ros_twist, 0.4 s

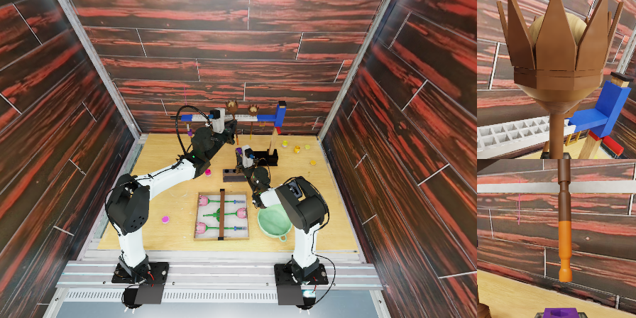R 452 -63 215, 89 43 18, 43 -90 3, 20. L 492 -38 348, 82 -55 12, -57 -78 26, 7. Camera -112 -47 859, 63 -2 -78, 0 -100 2

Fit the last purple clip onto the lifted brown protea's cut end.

right_twist: {linear: {x: 0.000, y: 0.003, z: 0.002}, angular: {x: 0.00, y: 0.00, z: 0.00}}
right_gripper: {position: 0.000}
left_twist: {linear: {x: 0.000, y: 0.000, z: 0.000}, angular: {x: 0.00, y: 0.00, z: 0.00}}
left_gripper: {position: 0.000}
